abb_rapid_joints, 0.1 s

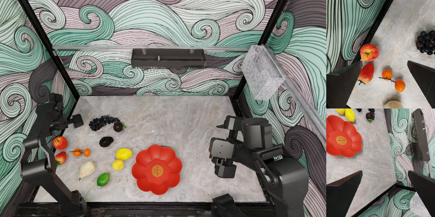R joints 16 51 94 -84 -5 -68, 163 -242 381, 70 29 -65, 71 -19 68, 86. L joints 17 101 87 -60 -12 -10, 359 453 146, 19 28 -94, 50 -85 -15, 86. Camera -128 -56 894, 65 0 -76, -1 -100 0
T_ROB_R: MoveAbsJ [16.1,51.2,94.3,-83.9,-5.2,-67.6], vmax, fine, tool0;
T_ROB_R: g_MoveTo 86.0;
T_ROB_L: MoveAbsJ [17.4,101.2,87.2,-60.3,-12.0,-10.2], vmax, fine, tool0;
T_ROB_L: g_MoveTo 86.0;

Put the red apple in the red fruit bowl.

T_ROB_R: g_MoveTo 85.5;
T_ROB_L: MoveAbsJ [21.6,108.9,90.5,-63.8,-15.2,-12.2], vmax, fine, tool0;
